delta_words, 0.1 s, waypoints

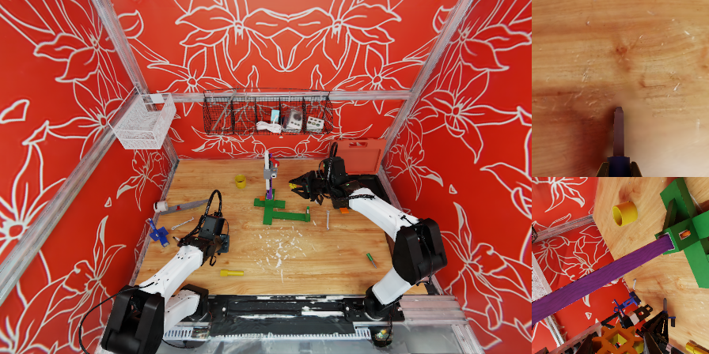R 101 667 526, -80 47 39, 28 85 -45, 32. L -197 843 375, 1 88 47, 100 1 -5, 15. Camera 881, -1 76 65, 100 1 0

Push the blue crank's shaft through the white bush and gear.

R left 14 up 83 near 12 tipaway 16 ccw 9 tipleft 13 close 32 L right 0 close 15
